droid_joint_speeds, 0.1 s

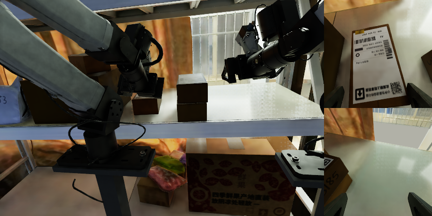R joints 27 59 15 19 4 2, 290 -94 111, 84 35 -42, 38 -92 -1, 92. L joints -18 48 15 -11 -19 -8, 254 202 68, 76 9 -65, 1 -99 -11, 91. Camera -312 21 236, 91 20 -35, 18 -98 -9

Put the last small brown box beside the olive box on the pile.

[0.00, 0.00, 0.00, 0.00, 0.00, 0.00, 0.00, 0.03, 0.16, -0.06, 0.25, 0.03, 0.03, 0.00]
